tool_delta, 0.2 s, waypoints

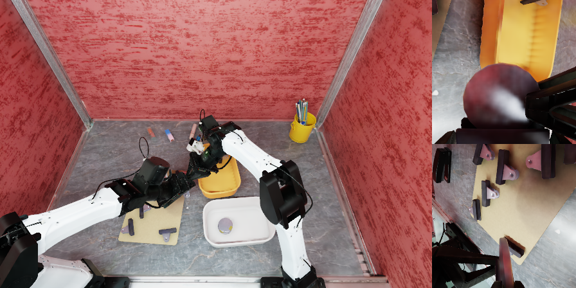R -88 726 446, -63 75 -21, 71 67 24, 7. L -103 740 405, 54 72 43, 71 -67 22, 69. Camera 888, 0 77 63, 100 0 0

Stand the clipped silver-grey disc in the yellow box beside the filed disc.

R500500500500500500493 L500499498500500500501
